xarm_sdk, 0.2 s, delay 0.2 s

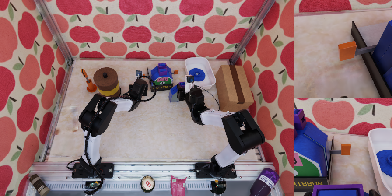R 432 -169 145, 94 15 -29, 16 -99 0, 60. L 481 79 85, 86 -10 -49, -11 -99 1, 0. Camera -141 50 963, 51 -1 -86, 0 -100 1
right.set_servo_cartesian([431.6, -169.5, 145.0, 179.1, -72.9, 10.2])
right.set_gripper_position(542)
left.set_servo_cartesian([481.5, 79.1, 84.7, 178.5, -60.4, -4.8])
left.set_gripper_position(0)

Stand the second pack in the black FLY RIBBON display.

right.set_servo_cartesian([431.5, -170.0, 152.1, 179.9, -53.7, 9.1])
right.set_gripper_position(548)
left.set_servo_cartesian([481.3, 79.2, 84.4, 178.5, -60.4, -4.8])
